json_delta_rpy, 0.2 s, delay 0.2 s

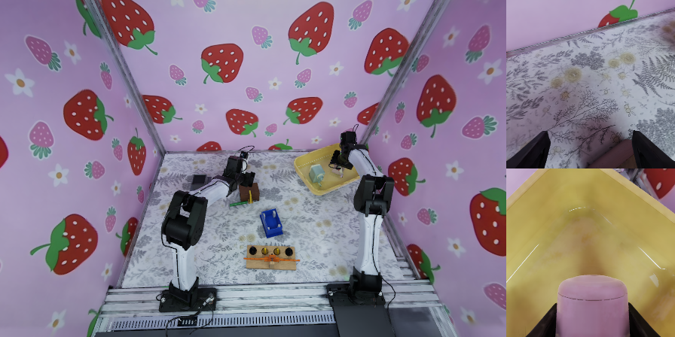R 590 -408 81, 47 -24 -85, -46 -89 0, 55. L 501 98 113, 70 -29 -65, -38 -92 0, 78. Camera -128 76 911, 64 -2 -77, -3 -100 0

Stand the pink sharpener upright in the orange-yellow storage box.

{"right": {"position": {"x": 0.2, "y": 0.5, "z": -0.5}, "rotation": {"roll": 0.2, "pitch": 0.0, "yaw": -0.1}, "grip": 0.50}, "left": {"grip": 0.88}}
